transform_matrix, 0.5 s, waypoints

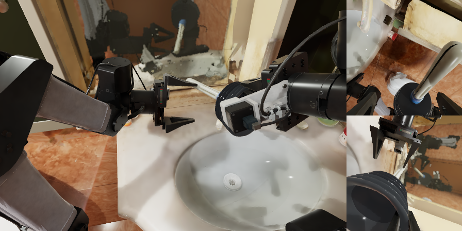R 213 -105 290, 71 49 -51, 43 28 86, 10. L 289 -10 173, 11 -99 -11, 52 -4 85, 85. Camera -84 22 543, 67 2 -74, 2 -100 0
right matrix: -0.561 0.427 0.709 0.213 0.828 0.281 0.486 -0.105 0.008 0.859 -0.511 0.290; gripper: 0.010
left matrix: 0.847 0.519 0.112 0.289 0.153 -0.036 -0.988 -0.010 -0.508 0.854 -0.110 0.173; gripper: 0.085

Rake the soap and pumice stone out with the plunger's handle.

right matrix: -0.579 0.488 0.654 0.206 0.812 0.270 0.517 -0.090 0.075 0.830 -0.552 0.275; gripper: 0.000
left matrix: 0.847 0.520 0.112 0.289 0.153 -0.036 -0.988 -0.010 -0.510 0.853 -0.110 0.173
